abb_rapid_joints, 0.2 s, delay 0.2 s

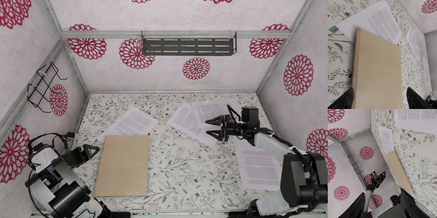R joints 2 89 52 -5 -62 72, 352 -141 177, 31 90 -32, -43 -16 -89, 54. L joints 48 87 51 -56 54 33, 257 388 116, 60 -56 -58, 1 -71 70, 77. Camera -131 70 883, 64 -1 -77, -1 -100 0
T_ROB_R: MoveAbsJ [1.6,88.5,51.6,-5.1,-62.3,72.5], vmax, fine, tool0;
T_ROB_R: g_MoveTo 54.3;
T_ROB_L: MoveAbsJ [48.4,87.2,51.1,-56.3,54.3,32.9], vmax, fine, tool0;
T_ROB_L: g_MoveTo 77.3;

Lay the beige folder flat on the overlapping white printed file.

Stop;
